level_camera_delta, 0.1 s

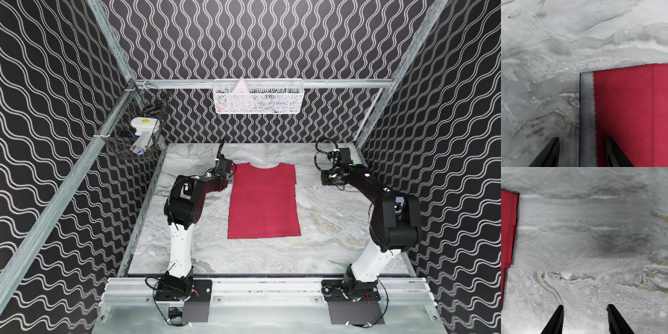R 353 798 556, 0 88 48, 100 -1 0, 38. L -147 878 638, -10 72 68, 99 1 13, 38. Camera 895, 0 78 62, 100 0 0

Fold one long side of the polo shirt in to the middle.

R500500500500500500501 L504505505501503500501
